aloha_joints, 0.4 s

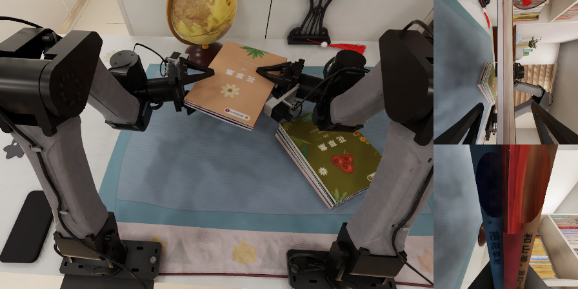R joints -1 119 48 70 -71 -93, 417 -77 137, 35 94 0, -1 0 100, 18. L joints -3 118 45 76 77 -90, 373 49 139, 17 -99 -1, -2 -1 100, 80. Camera -35 -2 548, 51 5 -86, 6 -100 -2
[-0.047, 2.059, 0.781, 1.319, 1.341, -1.571, 0.87, -0.025, 2.082, 0.836, 1.213, -1.241, -1.631, 0.19]

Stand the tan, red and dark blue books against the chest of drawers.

[0.025, 2.016, 0.637, 1.347, 1.304, -1.579, 0.88, -0.197, 2.004, 0.865, 1.086, -1.278, -1.631, 0.00]
